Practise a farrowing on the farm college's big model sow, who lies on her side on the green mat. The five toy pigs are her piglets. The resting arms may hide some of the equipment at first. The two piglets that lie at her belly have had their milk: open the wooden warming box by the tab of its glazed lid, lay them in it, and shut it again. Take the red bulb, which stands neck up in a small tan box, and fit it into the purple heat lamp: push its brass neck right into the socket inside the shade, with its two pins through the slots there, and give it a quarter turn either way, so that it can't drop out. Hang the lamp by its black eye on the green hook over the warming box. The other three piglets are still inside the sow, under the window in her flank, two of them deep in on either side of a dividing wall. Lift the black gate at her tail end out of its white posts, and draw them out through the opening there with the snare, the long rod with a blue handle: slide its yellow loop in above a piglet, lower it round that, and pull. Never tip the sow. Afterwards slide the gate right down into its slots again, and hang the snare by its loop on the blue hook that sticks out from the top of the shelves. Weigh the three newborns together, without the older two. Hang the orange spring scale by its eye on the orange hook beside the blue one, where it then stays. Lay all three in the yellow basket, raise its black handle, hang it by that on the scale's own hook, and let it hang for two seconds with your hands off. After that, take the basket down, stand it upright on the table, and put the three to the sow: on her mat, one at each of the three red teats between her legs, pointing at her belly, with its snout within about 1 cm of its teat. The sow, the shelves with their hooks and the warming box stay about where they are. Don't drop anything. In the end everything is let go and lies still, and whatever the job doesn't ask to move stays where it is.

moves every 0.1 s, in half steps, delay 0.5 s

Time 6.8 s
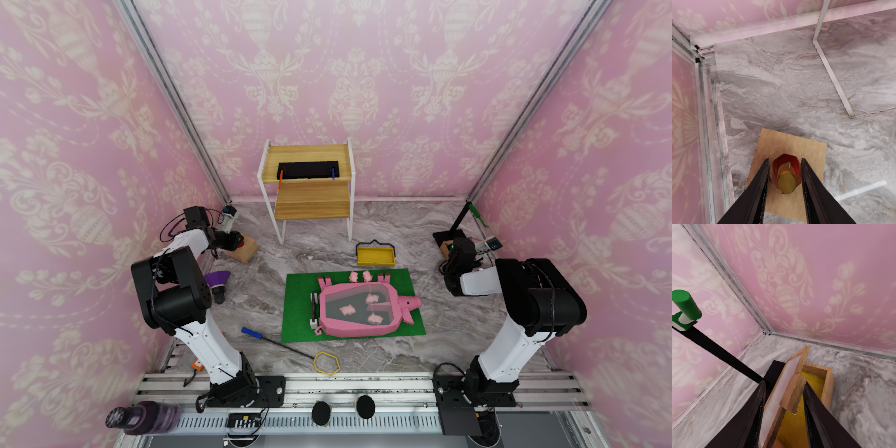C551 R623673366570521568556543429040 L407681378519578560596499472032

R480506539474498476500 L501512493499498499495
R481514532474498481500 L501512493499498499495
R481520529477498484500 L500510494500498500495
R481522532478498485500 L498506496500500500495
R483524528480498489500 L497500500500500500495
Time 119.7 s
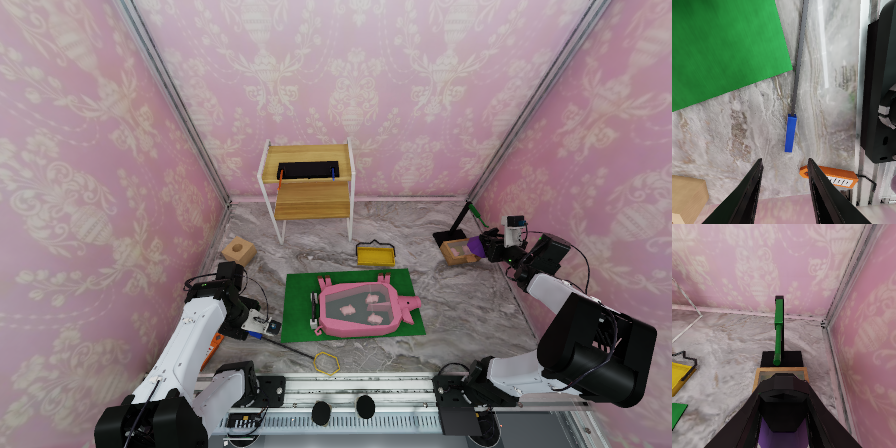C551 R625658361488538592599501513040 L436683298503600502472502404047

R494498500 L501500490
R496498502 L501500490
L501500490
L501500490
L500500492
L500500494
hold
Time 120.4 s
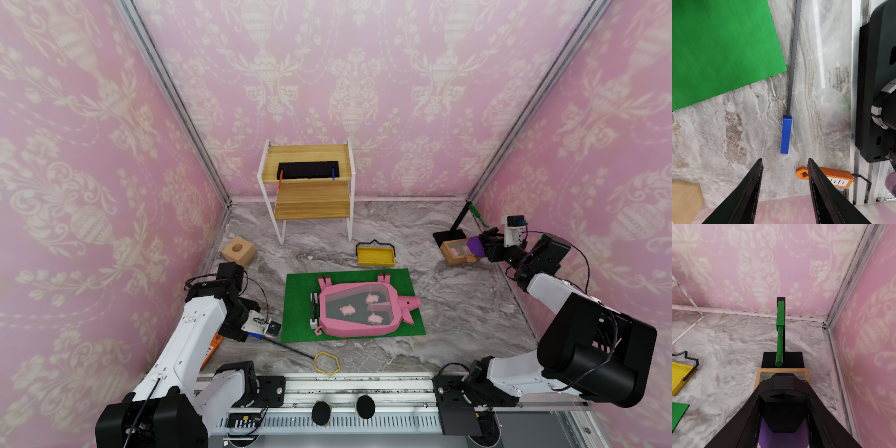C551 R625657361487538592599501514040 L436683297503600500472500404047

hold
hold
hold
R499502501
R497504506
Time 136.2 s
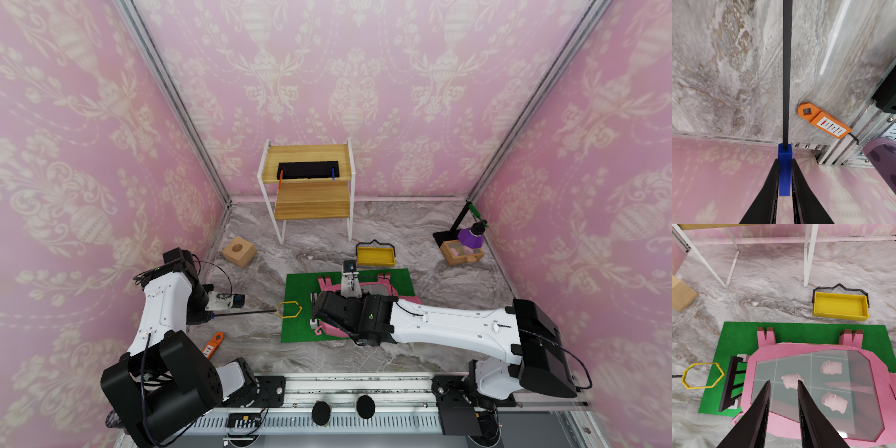C551 R505664316488572569599508509029 L404677305485599497514500401014

R500538494498506476500
R503532497499504477500
R504534496499504477500
R508532497499504477500
R506530500501504479500
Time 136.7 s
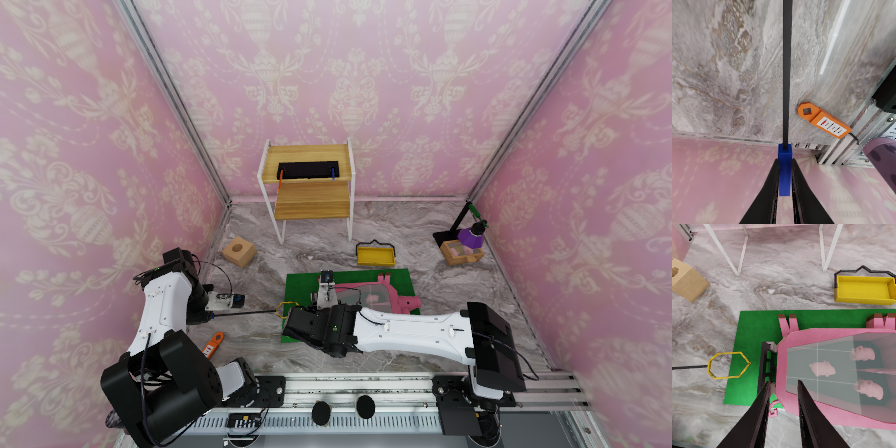C551 R491668309490575566599508506029 L404677305485599497514499401014

R520528499499502477500
R525528499500502476500
R525526499500502476500
R521526498499502477500
R523530496500502476500
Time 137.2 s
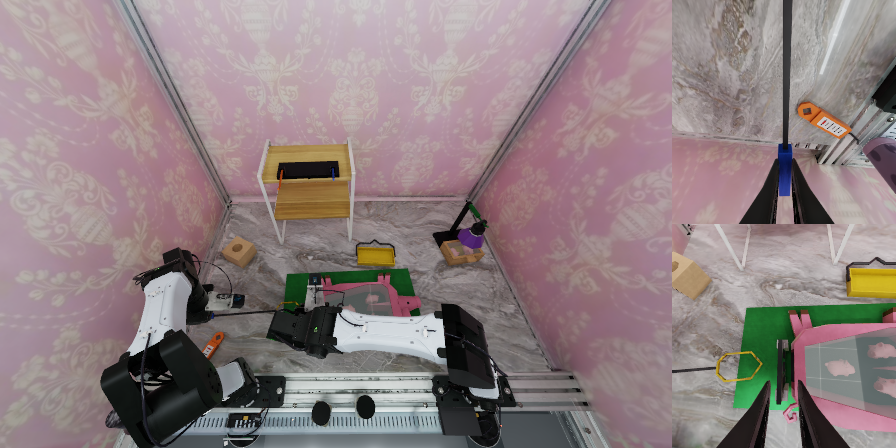C551 R483671309491575565600508505029 L404677305485599497514499401014

R530528497500500476500
R528526496500500476500
R527526498500502476500
R525526499499502477500
R531526499500502476500
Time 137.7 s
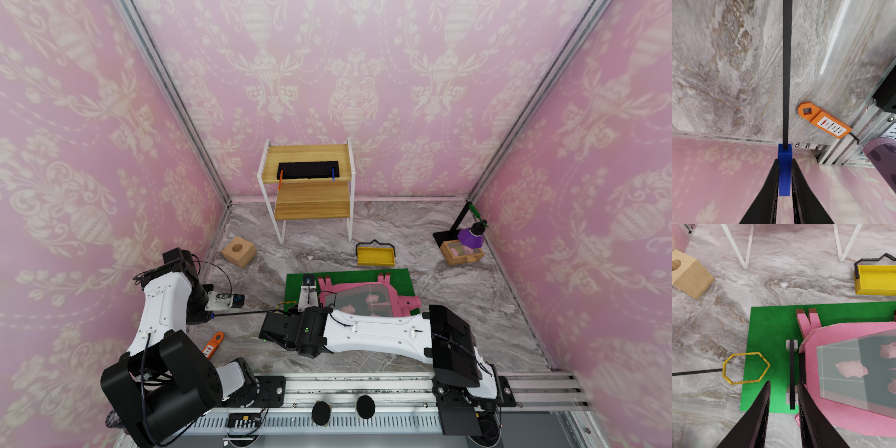C551 R479673310491575565600508504029 L404676305485599497514500401014

R540524498500500476500
R540520498500500476500
R540520498499500477500
R540520498499500477500
R540520498499500477500
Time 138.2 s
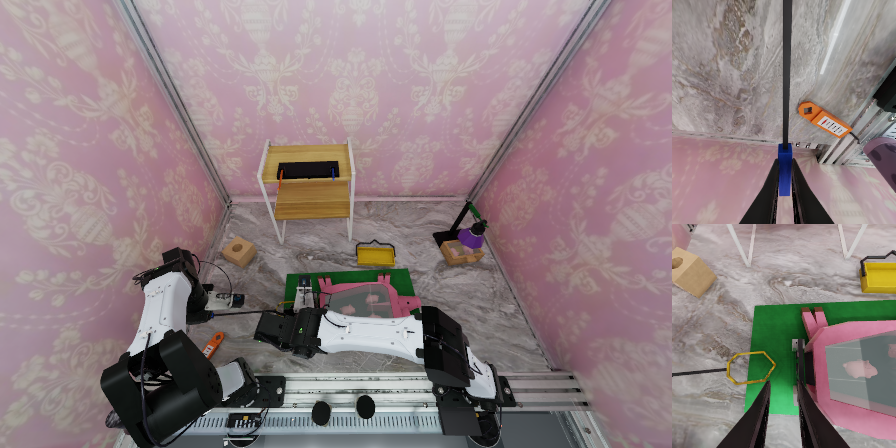C551 R477674309491576565600508504029 L404676305485599498514500401014

R540520498499500477500
R540520498499500477500
R537520499501500479500
R531518499501500482500
R524514500501500484500
R520510502502500489500
R517510502502500489500
R514510502503500491500
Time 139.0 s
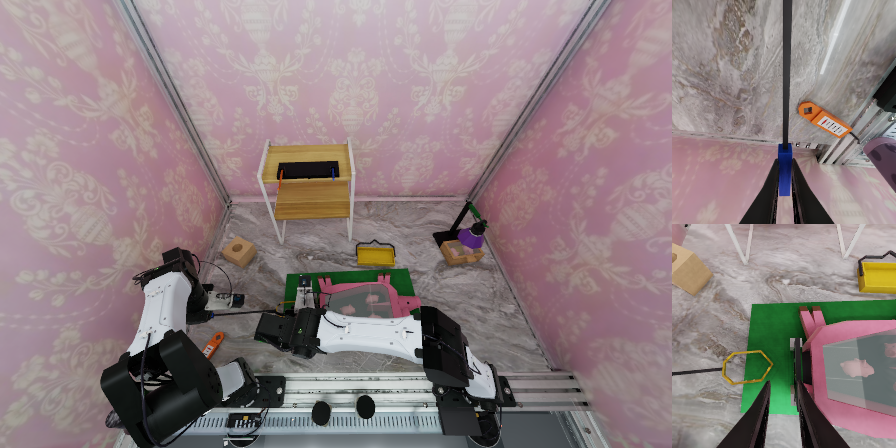C551 R478675309493576564600506504029 L404676305485599498514500401014

R514510502503500491500
R514510502503500491500
R514510502503500491500
R514510502503500491500
R514510502503500491500
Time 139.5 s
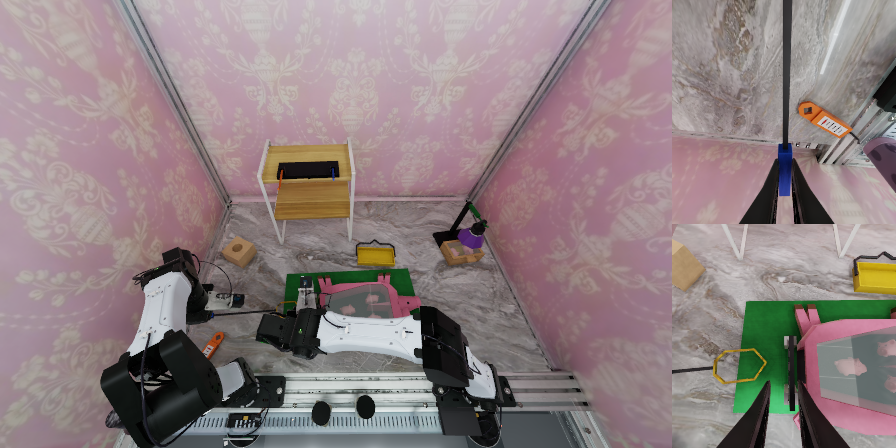C551 R479676309495577564600503504029 L404676305485599498514500401014

R514510502503500491500
R514510502503500491500
R511506502503500491500
R507502504503500494500
R506502503
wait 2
R502510507499500499500
R501520514
R499530521
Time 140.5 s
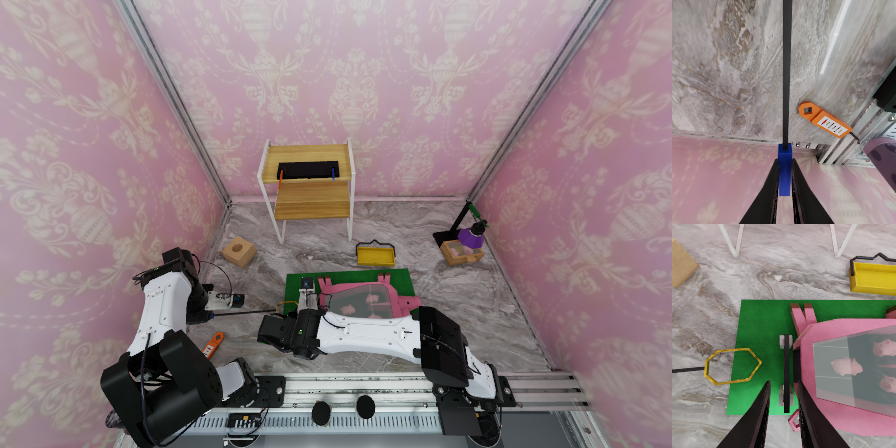C551 R481677309497577564600500504029 L404676305485599498514500401014

R498534526496500502500
R497532527
R494524527
R489520520497500506500
R489520515496500504500
R492516509496500504471
R495512509496500504471
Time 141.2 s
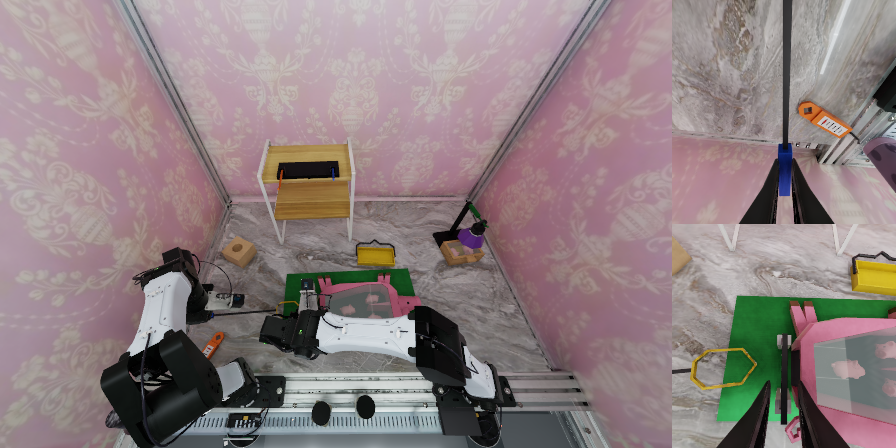C551 R482680310499577564600497505029 L404676305485599498514500401014

R495508506496500504488
R496506504494500503495
R496506504494500503495
R496508504494500503495
R496498504
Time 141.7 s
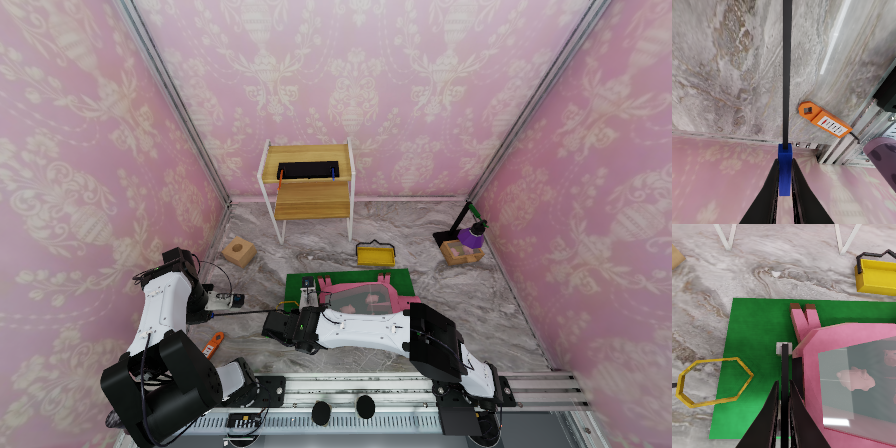C551 R481683313499576565600498504009 L404676305485599498514500401014

R496488504
R496476504
R495466506496500504495
R495456506496500504495
R493450505
R495444506497500506495
R495442506497500506495
R495438506499500507495
R495436506499500507495
R495434506499500507495
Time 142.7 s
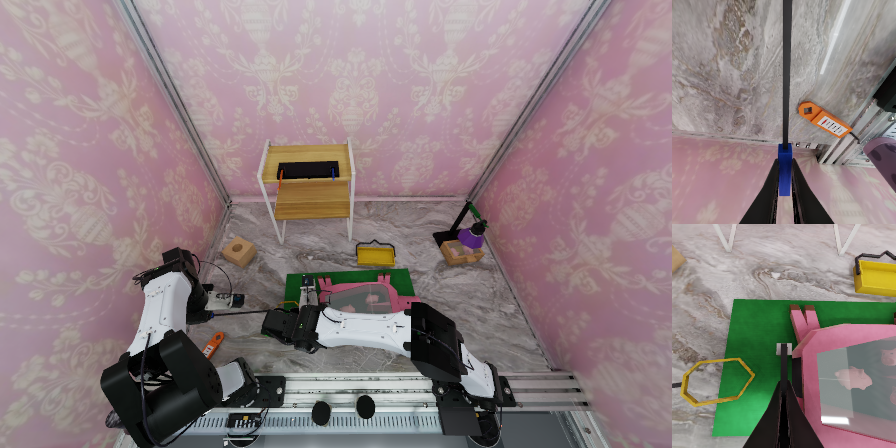C551 R481681313499577564600498504006 L404676305485599498514500401014

R495432506499500507495
R495432506499500507495
R496436504499500507495
R499444504499500507495
R499452504499500507495
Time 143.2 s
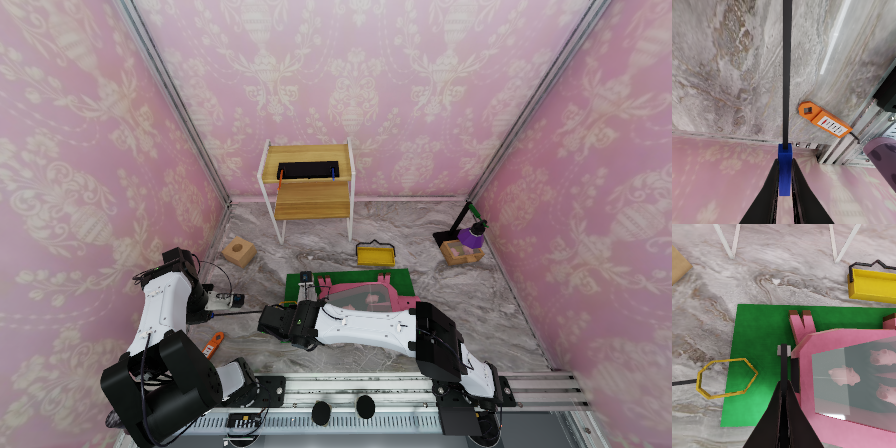C551 R481676313500577564600496504006 L404676305485599498514500401014

R499462504499500507495
R499464504499500507495
R496466504499502510495
R495468506499502510495
R504460498498502511495
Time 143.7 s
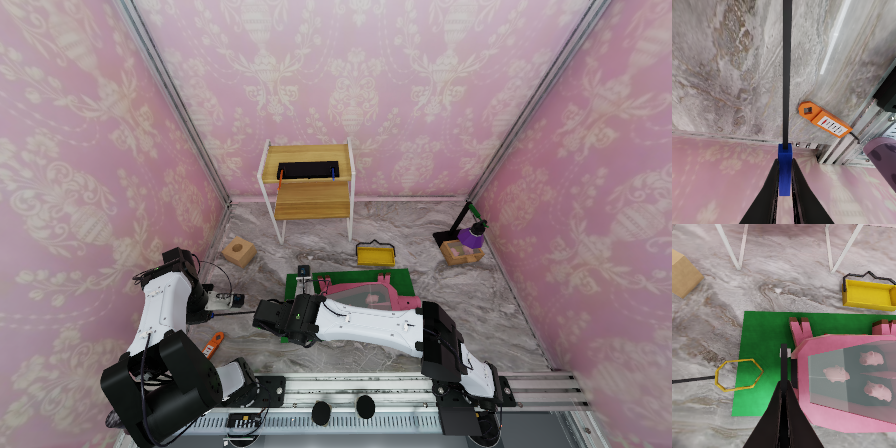C551 R480669313500577564600497505006 L404676305485599498514500401014

R511456491496502510495
R533442476492502509495
R552426464488502510495
R566418452483502512495
R567418445484502515495
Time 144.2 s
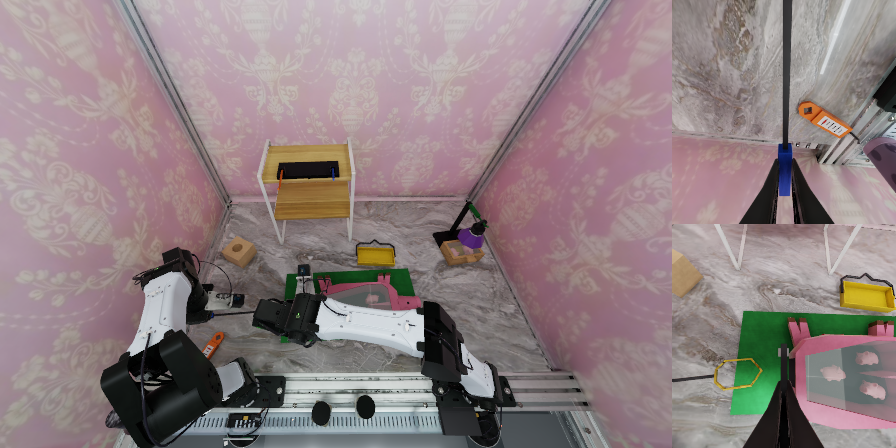C551 R481668313500577563600496505006 L404676305485599498514500401014

R552438450485502513495
R553458448483502509495
R556472448482502508495
R564482445480502506495
R560480447482502508495
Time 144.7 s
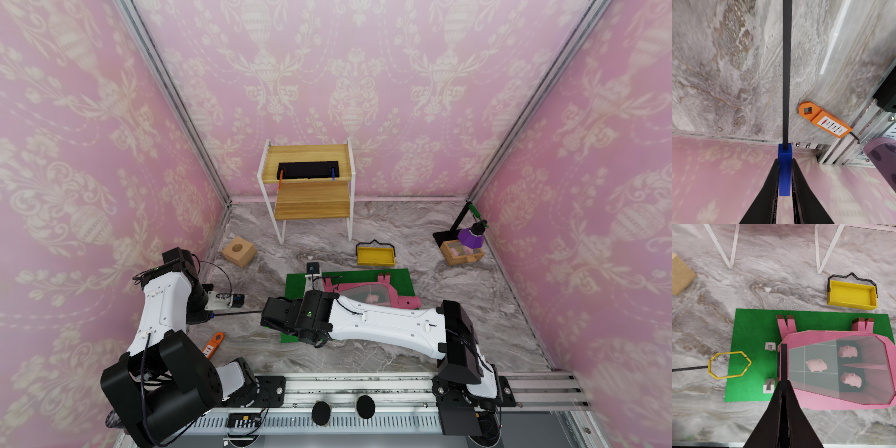C551 R489661310501580561600495504006 L404676305485599498514500401014

R540478460486502512495
R531484466488504510495
R529490469488504510495
R527490468489502509495
R519484474490502510495
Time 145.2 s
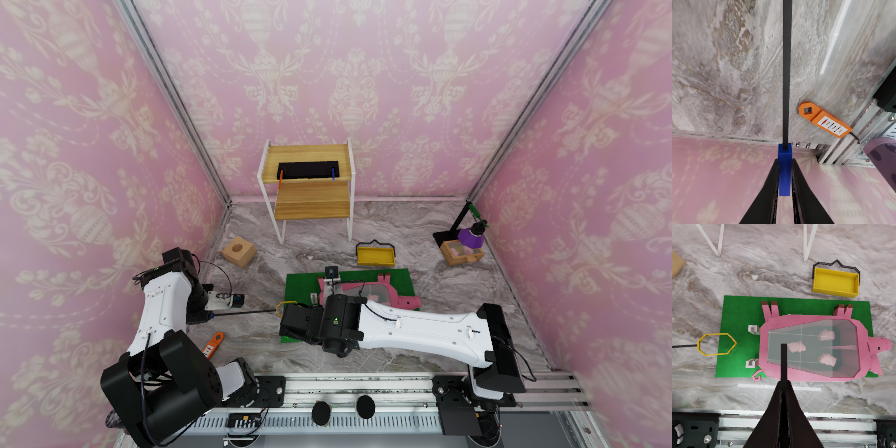C551 R500657302501584555600495505006 L404676305485599498514500401014

R513482477492502512495
R513484480492502512495
R518486478490502510495
R515484478492502512495
R513484480492502512495
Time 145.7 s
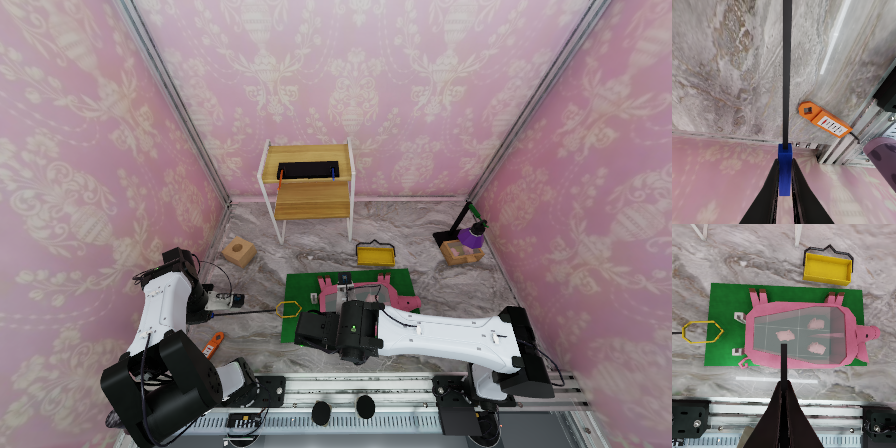C551 R507657297502586551600495505006 L404676305485599498514500401014

R513486480492502512495
R509486481492502512495
R504484484493504510495
R499482486495502512495
R498482487495502512495
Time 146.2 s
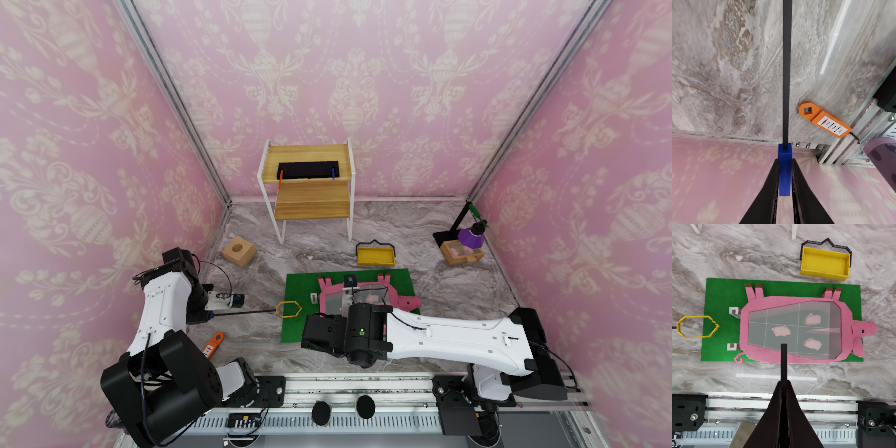C551 R510657295502587549600495505006 L404676305485599498514500401014

R500482489495502512495
R500482489495502512495
R500482489495502512495
R498482490495502512495
R500482489495502512495
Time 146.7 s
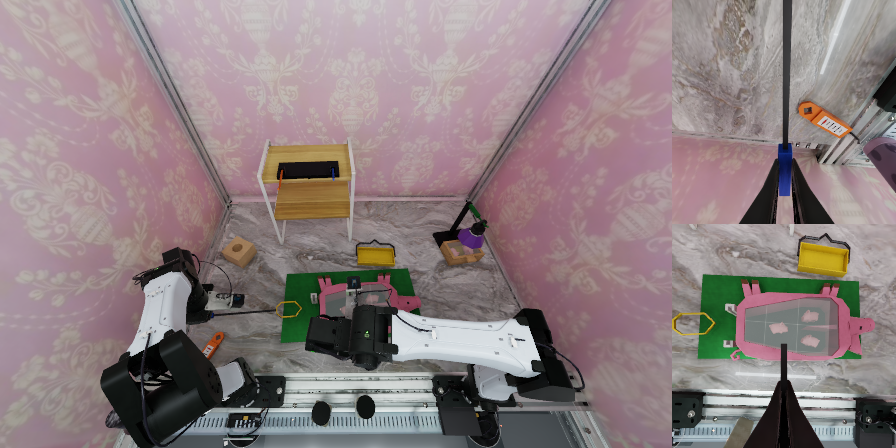C551 R512658294502588548600495505006 L404676305485599498514500401014

R498484490495502509495
R498488493496502507495
R498490493496502507495
R498490493497502506495
R498490493497502506495
R498490493497500506495
R498490493497500506495
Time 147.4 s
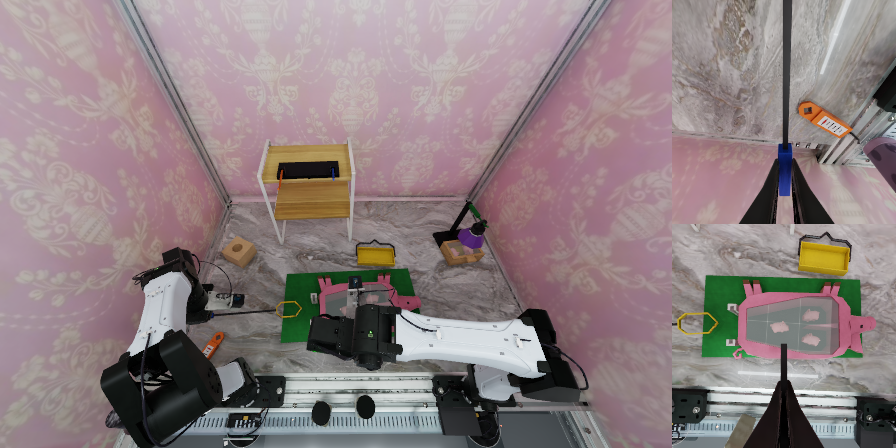C551 R512657293500588547600497504006 L404676305485599498514500401014

R498490493497500506495
R498490493497500506495
R498490496497500506495
R498490496497500506495
R498490496497502506495
R498492496
R498492496
R498492496
R498492496
R498492496 L513506504500502497490
R498492496 L524510506500504494490
R499492499 L537516510500508492490
R499494499 L546522512500508489490
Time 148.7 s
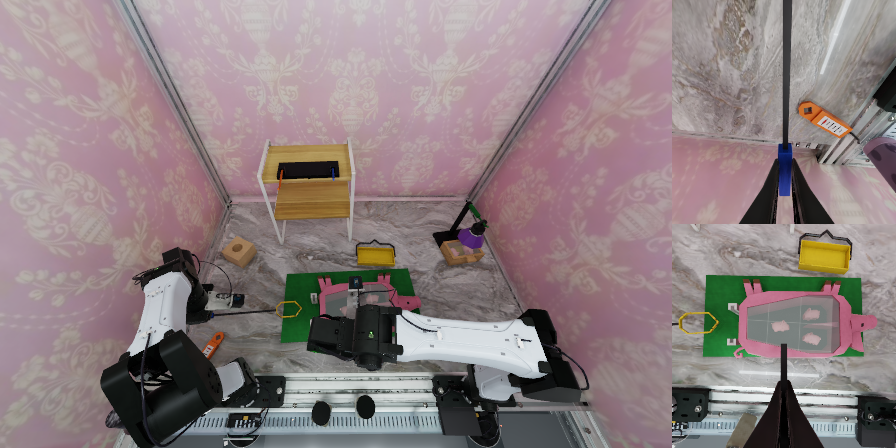C551 R512656293500588547600498504006 L404676305485599498514500401014

L553532511499508483490
L557538512499506480490
L559544513499506477490
L559546516501506479490
L563544515501504479490
L568540514502504480490
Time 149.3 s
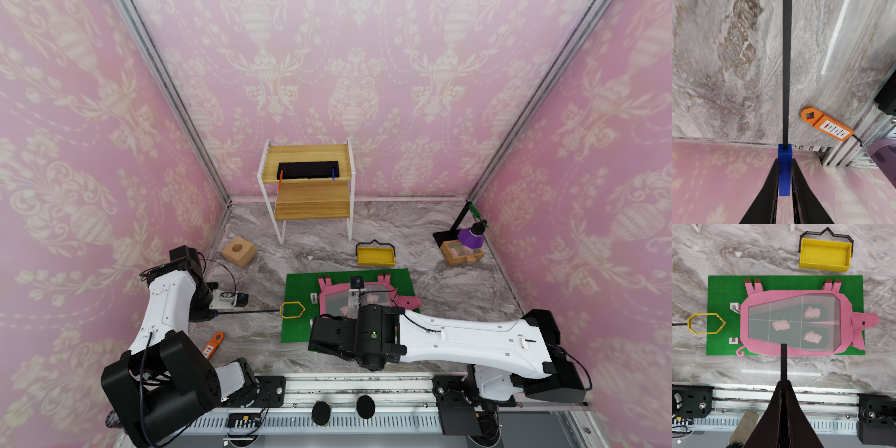C551 R512656292499589546600500503006 L407677307486599498510500400014

L577532511504500481490
L585526508504498484490
L591518502501496487490
L595512498500494489490
L590506494500492492490
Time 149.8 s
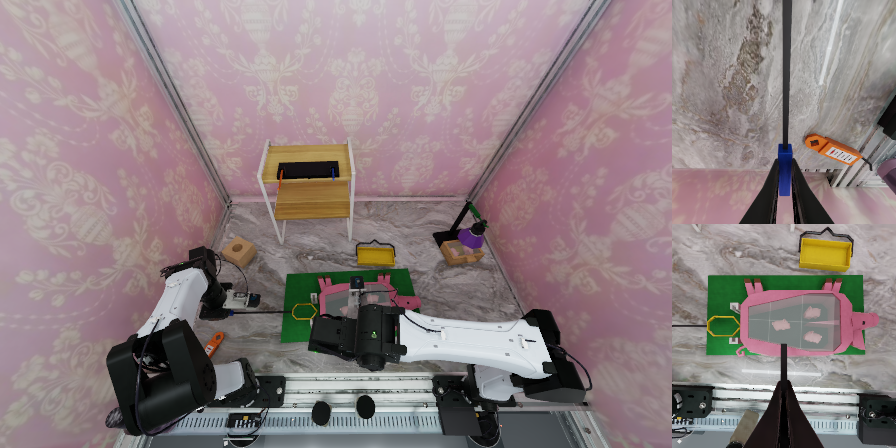C551 R512656292499589546600500503006 L416684309495600497504498400014

L585504491500490492490
L560502491501490493490
L551502490501488493490
L545502490500490494490
L546502491500492494490
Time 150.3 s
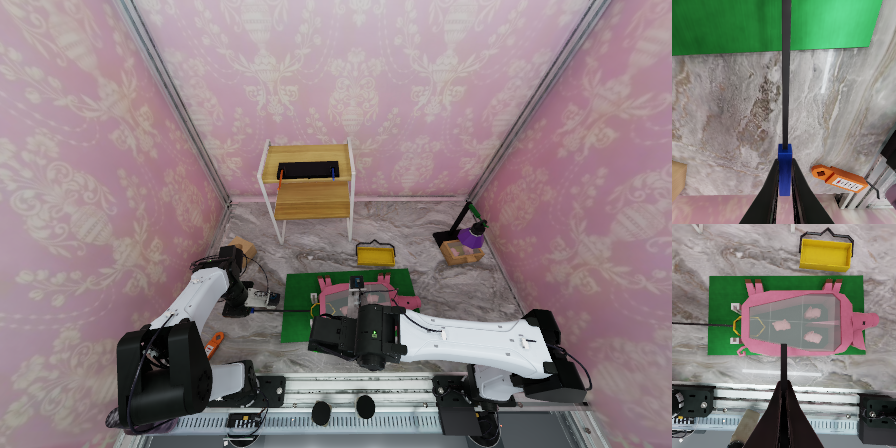C551 R512655292498589546600500503006 L431687312499600498499498400014

L536502490500494494490
L529502492500494494490
L528502493500494494490
L530502495500496494490
L530502495500496494490
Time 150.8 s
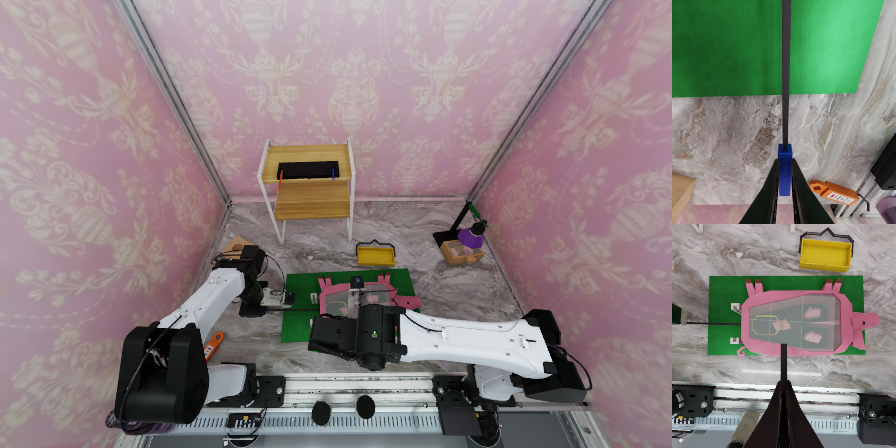C551 R512655292498589546600500503006 L442687312500600499501499400014

L528502496500496494490
L530502497500496494490
L527502498500498494490
L520502499
L514502499500496494490
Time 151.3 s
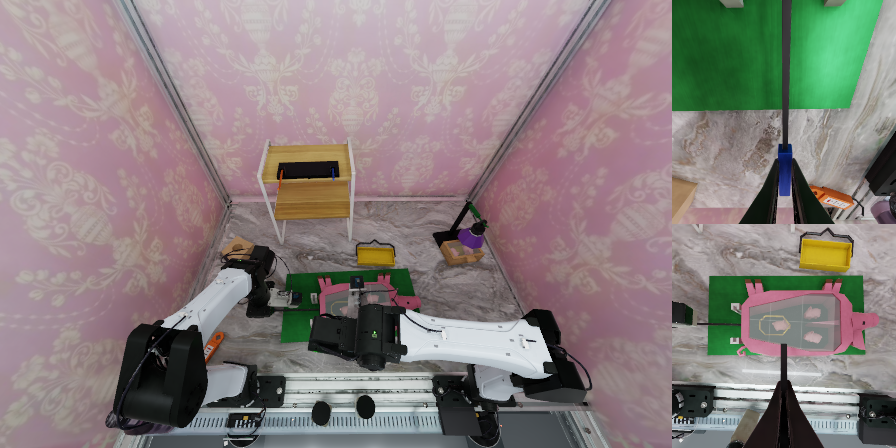C551 R512655292498589546600500503006 L446687312500600499502499400014

L513502498
L513502498
L513502498
L513502498
L513502498
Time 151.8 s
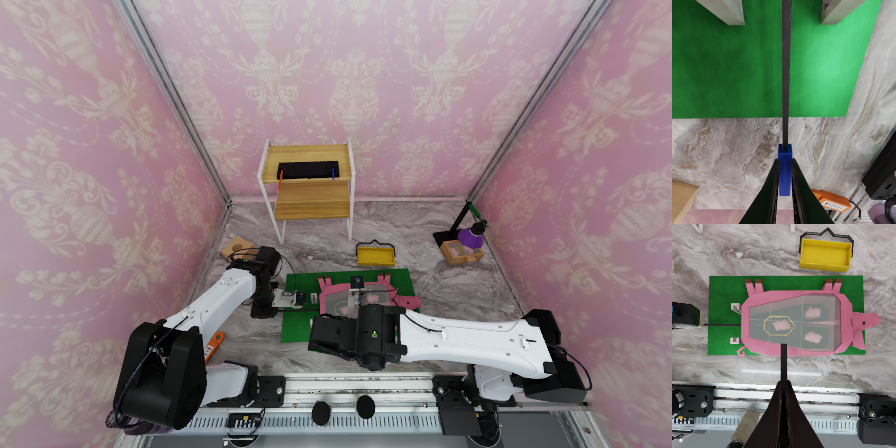C551 R512655292498589546600500503006 L449687311500600499503499400014

L510502498
L507502498
L504502498
hold
hold
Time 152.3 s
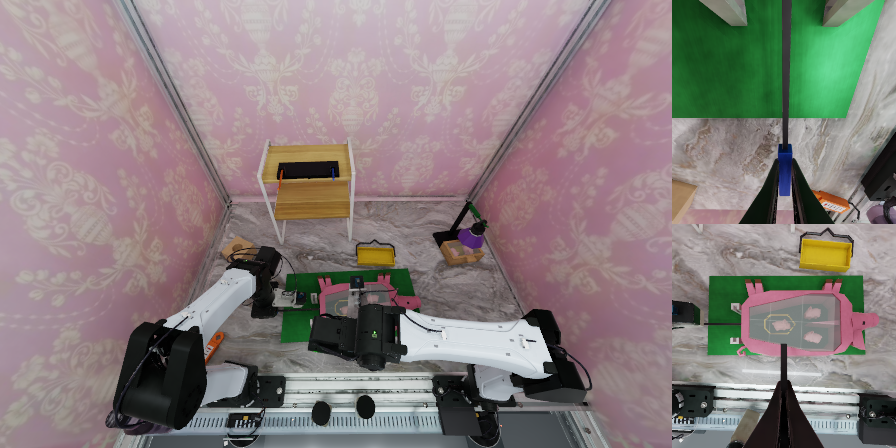C551 R512655292498589546600500503006 L449687312500600499504499400014

hold
hold
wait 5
L500510497
L500518497
L500528497500500503490
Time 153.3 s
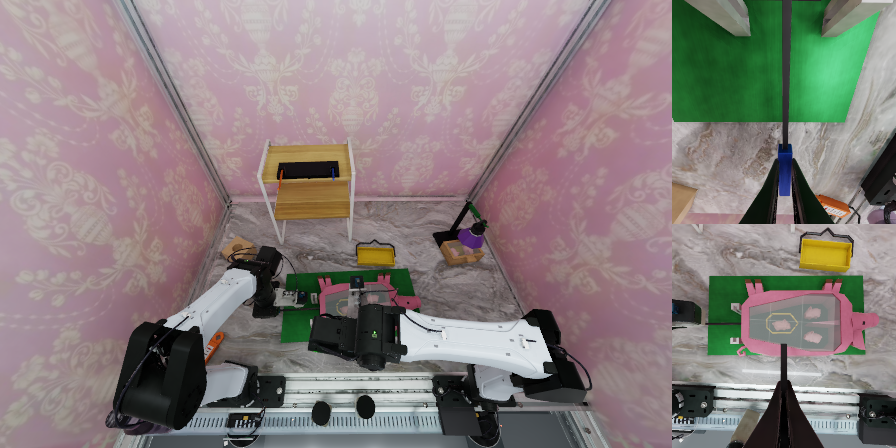C551 R512655292498589546600500503006 L450687312502600499504499400014

L500532500500500506490
L487528502
L470522505503500506490
L444512505503500506490
L425504504503502506490
L417500502503504506490
L416498499503510506490
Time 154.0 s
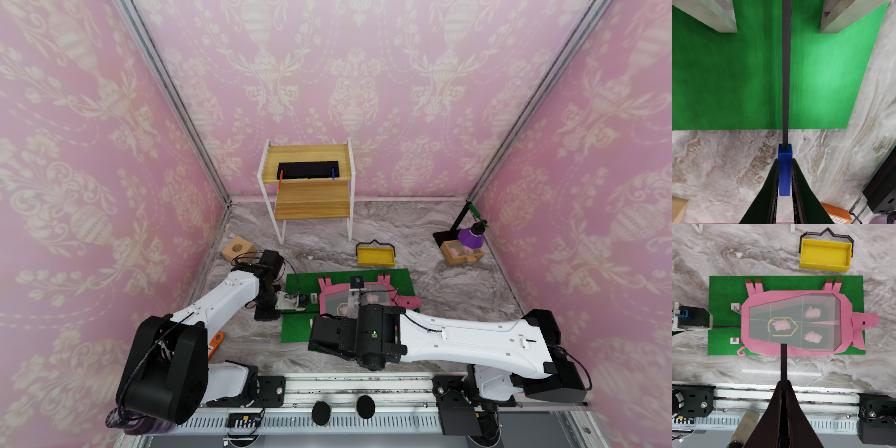C551 R512655292498589546600500503006 L451692310502600498504497400014

L416496496503512506490
L415494498503514506490
L416488496503512508490
L416482499503510511490
L421470497502510515490
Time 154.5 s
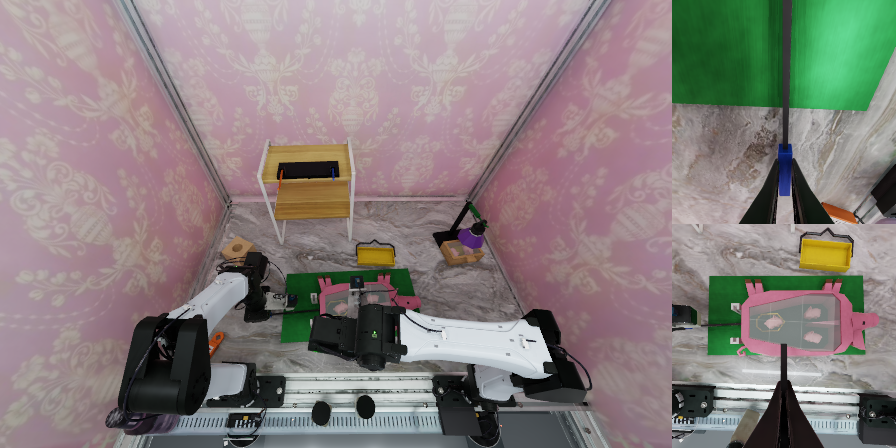C551 R512655292498589546600500503006 L441694311502600497509497400014

L422458499501508520490
L428448493500506524490
L432442486500502527490
L436442490498500526490
L440446497497498524490
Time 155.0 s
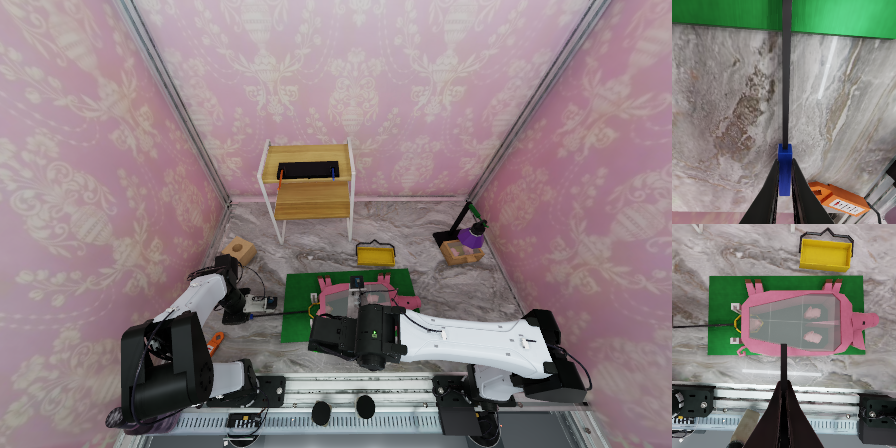C551 R512655292498589546600500503006 L426694309502600498509498400014

L450464522495496517490
L458482540496496510490
L465496552494496503490
L468500558496494502490
L468496563500492503490
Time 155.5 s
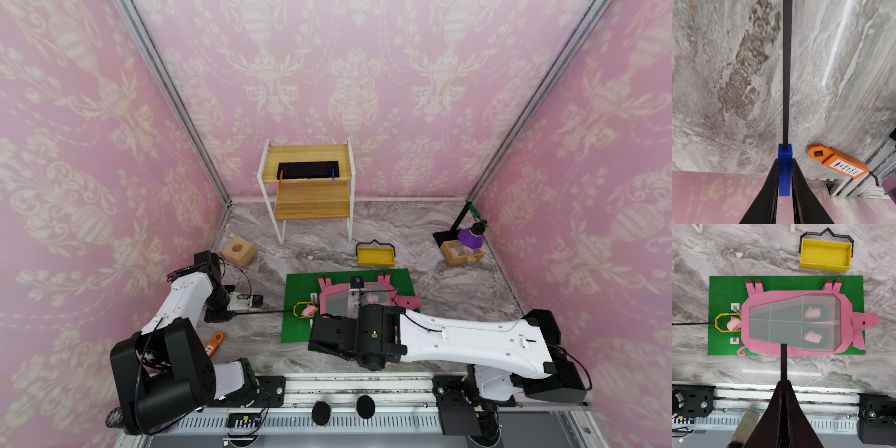C551 R512655292498589546600500503006 L415687310491600499509500400014

L470494565506490503490
L475496556504492501490
L479496549504492501490
L483494539504494501490
L486494530503496503490
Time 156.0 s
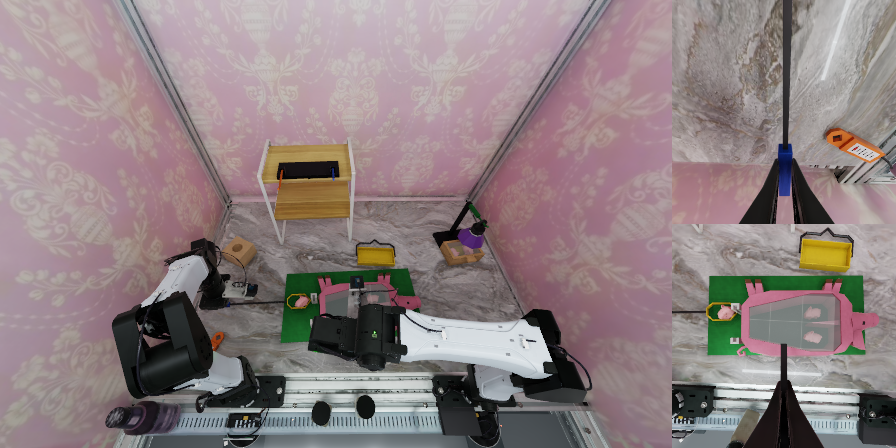C551 R512655292498589546600500503006 L409686318489599495511496401014

L489492520
L491492513
L495478509
L496464507
L499440507
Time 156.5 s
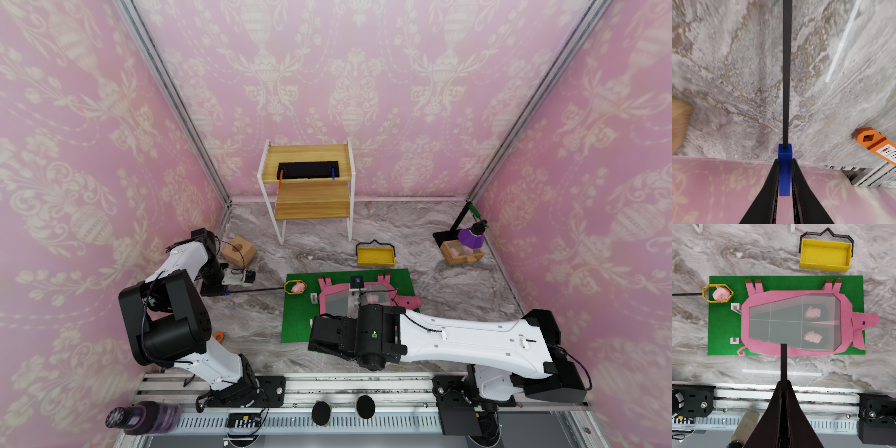C551 R512655292498589546600500503006 L405687327490599496515497401014

L501424501
L505422483
L507426463
L509442432497500506490
L505458415499500507490
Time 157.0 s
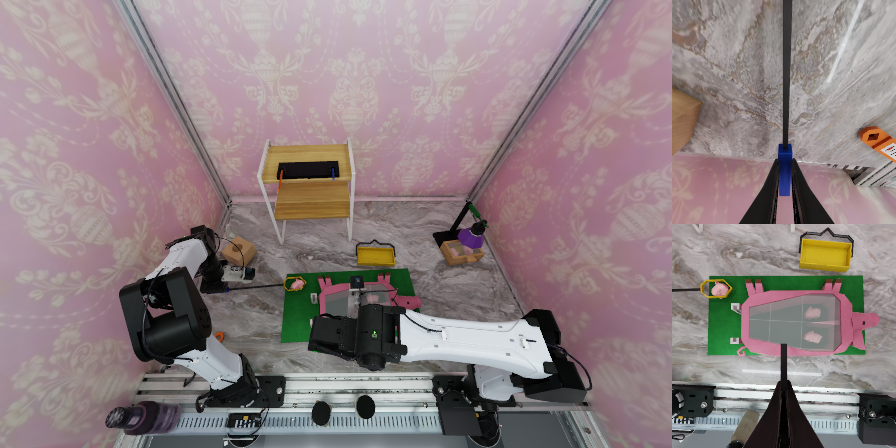C551 R512655292498589546600500503006 L405685329490599497515498401014

L505474404497502509490
L499486407495502509490
L493488434495502509490
L492488447495504509490
L493490452495504509490
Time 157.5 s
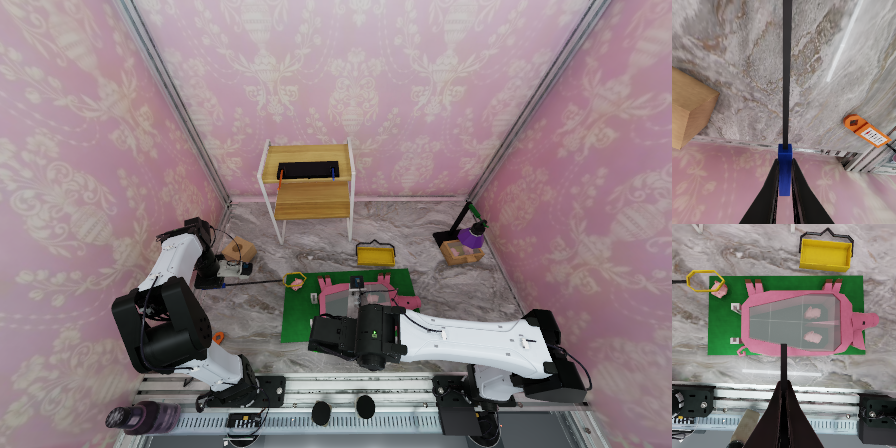C551 R512655292498589546600500503006 L406675327489599498515500401014

L492490449496504510490
L491488459496504510490
L492488465496504507490
L492490468496502507490
L492492465496502507490
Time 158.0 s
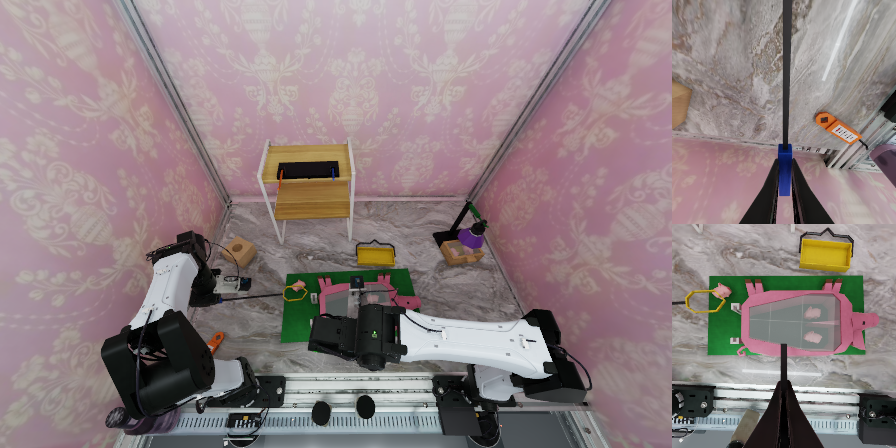C551 R512655292498589546600500503006 L408674314488599498516500401014

L493490463496502507490
L492490465496502507490
L492490465495502509490
L493492469495502509490
L492492476496502507490
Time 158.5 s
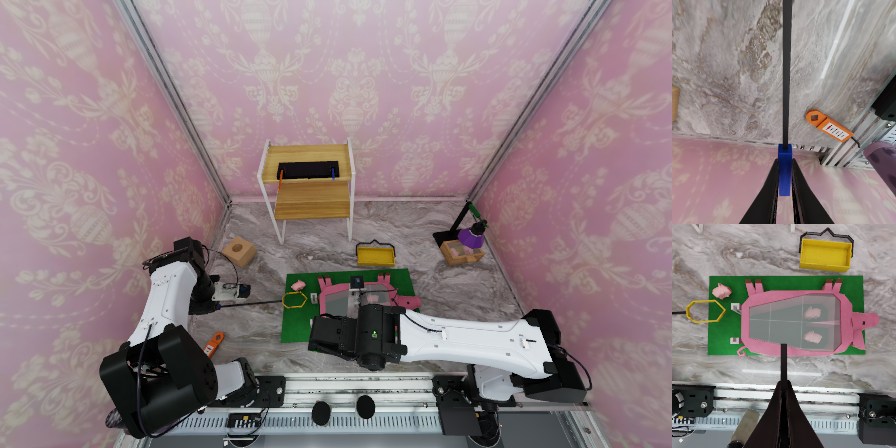C551 R512655292498589546600500503006 L408674310487599498515500401014

L491492481495502506490
L491492483495502506490
L491492483495502506490
L491492483495502506490
L491492483496502504490
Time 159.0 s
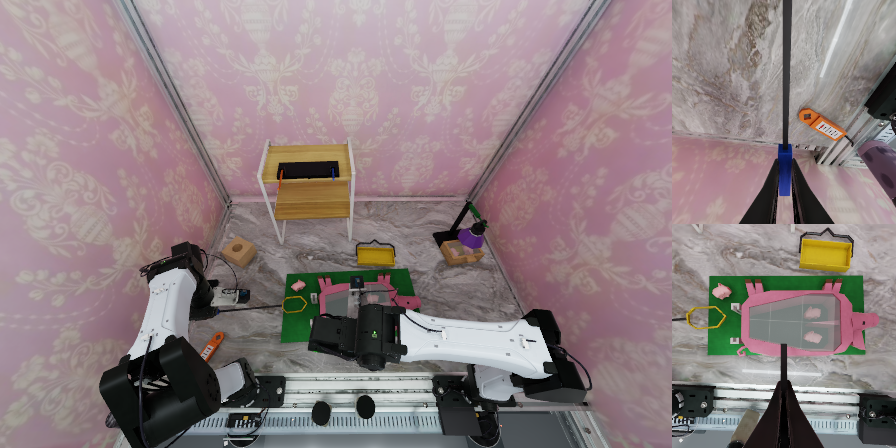C551 R512655292498589546600500503006 L409673306485599498515500401014

L491492483496502504490
L491492483497502506490
L492492485496502507490
L492492485496502507490
L492492485497502506490
L492492485497502506490
L494492486497502506490
L494492486497502506490
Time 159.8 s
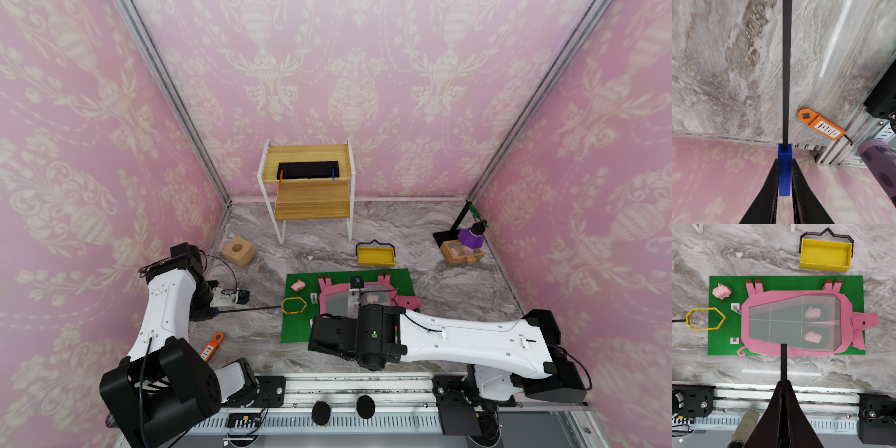C551 R512655292498589546600500503006 L408673306485599498515500401014

L494492486497502506490
L494492486497502506490
L494492486497502506490
L494494486496502504490
L494496489
L497500492
L497500494
L497500497
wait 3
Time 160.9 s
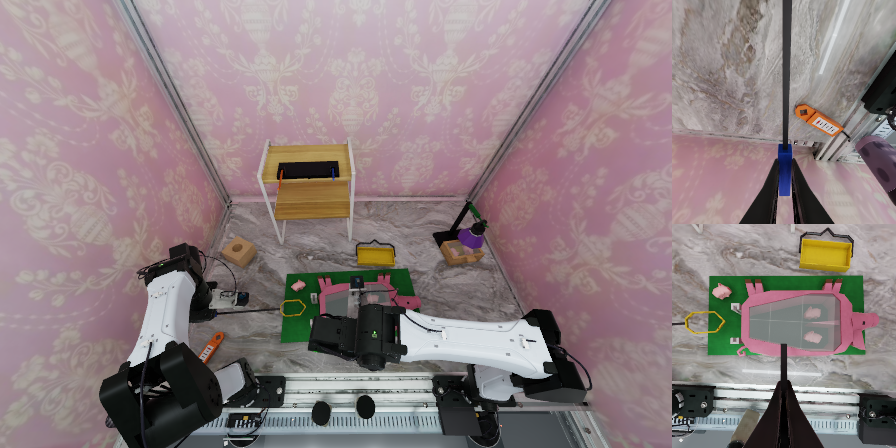C551 R512655292498589546600500503006 L408672304483599497514500401014

hold
L504510501500502497490
L510522507500504494490
L517534511501506490490
L521542519502508489490
L527546527505508486490
L531546531506510484490
L540544534508510483490
L545544536508510480490
L551544536508508480490
L555542535506508479490
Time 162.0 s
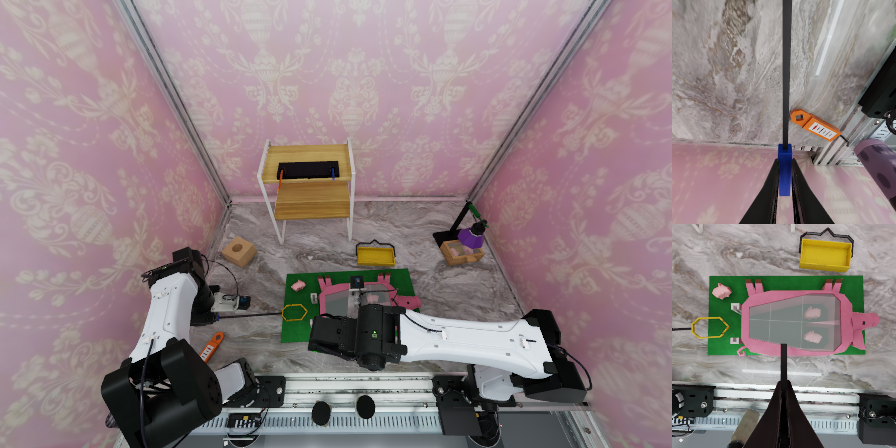C551 R512655292498589546600500503006 L409677303486599495512496401014

L569534528508504480490
L581528521505504480490
L590520515504500484490
L594514511502498486490
L598508506499494486490
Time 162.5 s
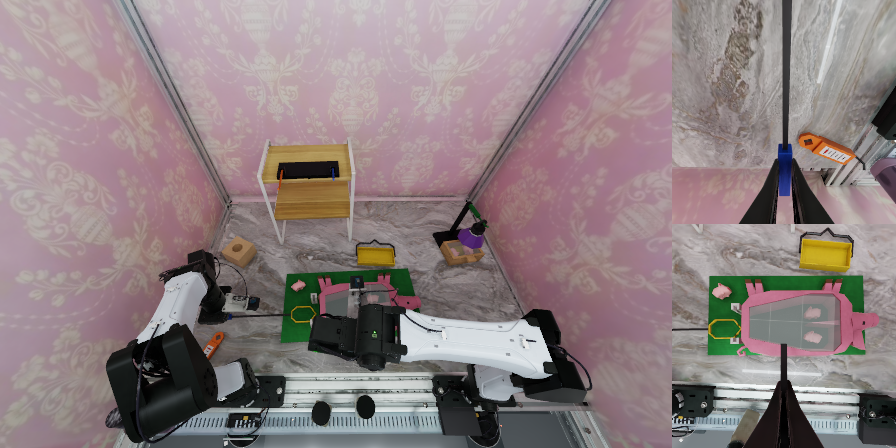C551 R512655292498589546600500503006 L415684307493600496506497400014

L592500504498490487490
L591496505498488487490
L589494506500486489490
L588492511500484489490
L586490517501482490490
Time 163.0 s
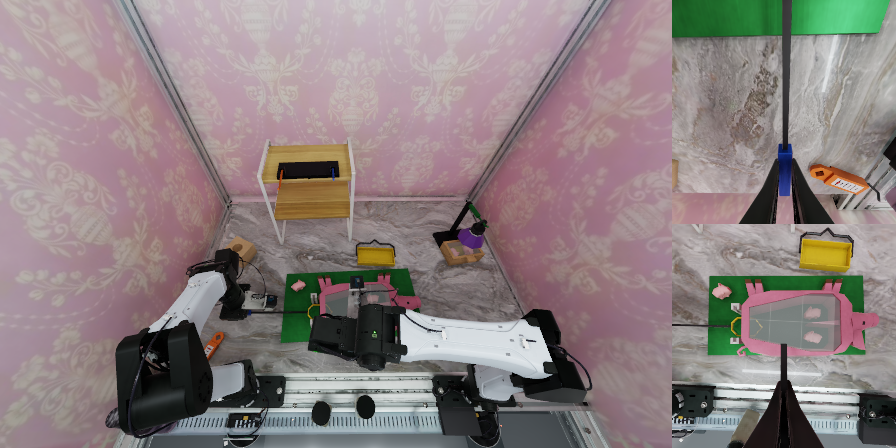C551 R512655292498589546600500503006 L429689311498600499501499400014

L579492521501480490490
L573494521501482490490
L567498519501482490490
L566498520501484490490
L565498522502486489490
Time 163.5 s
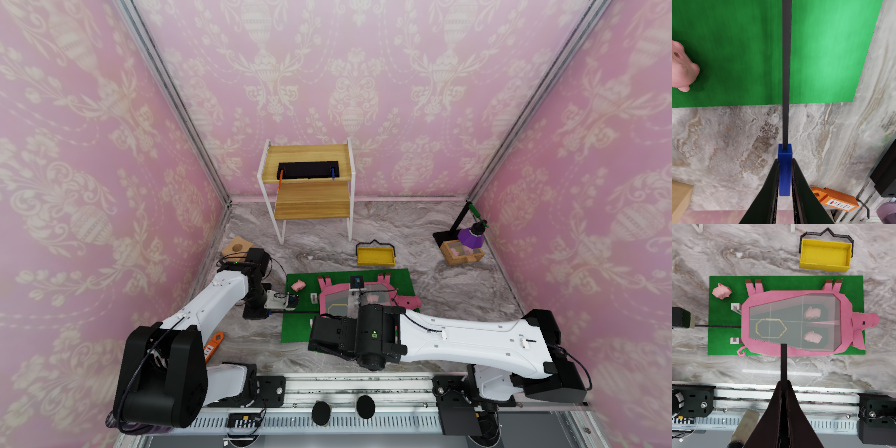C551 R512655292498589546600500503006 L445689311500600499501499400014

L566498523502488489490
L566500523504490487490
L565500522504492487490
L562498519504496487490
L561498516502500486490
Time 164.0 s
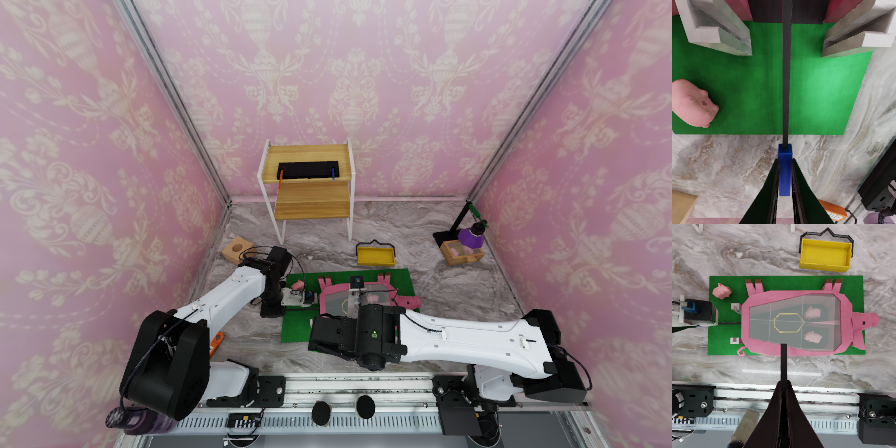C551 R512655292498589546600500503006 L456689312501600498506498400014

L554498515501500487490
L547500511500500489490
L543500510500500489490
L543498510501500490490
L543498510501500490490
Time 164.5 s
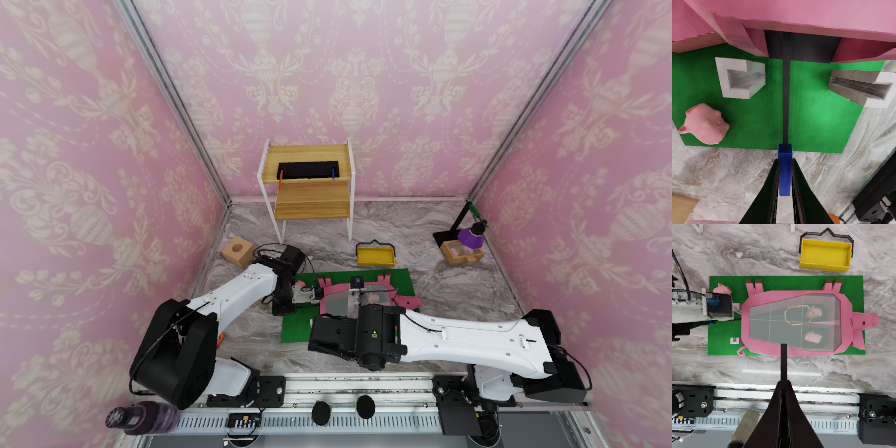C551 R512655292498589546600500503006 L463689314501600500511500401014

L540498510501500490490
L534498510501500490490
L527498509498500490490
L527498509498500490490
L526498508500500492490
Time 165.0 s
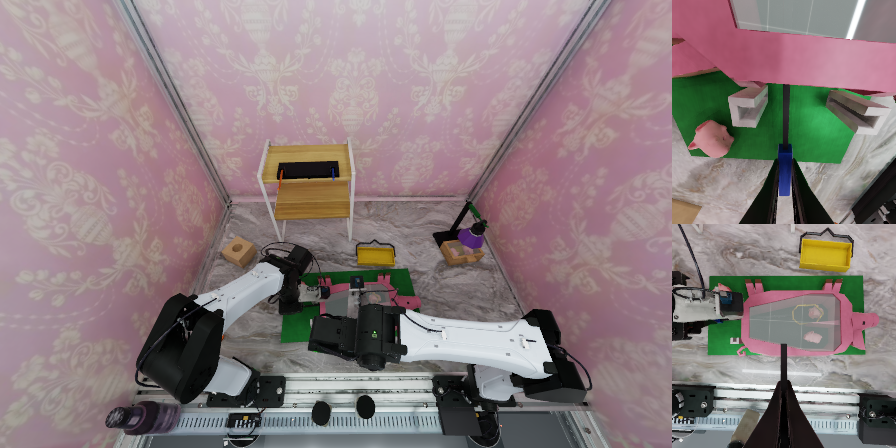C551 R512655292498589546600500503006 L467689315502600500511500401014

L523496508500500492490
L523496508500500492490
L522496509500500492490
L522496509500500492490
L522496509500500492490
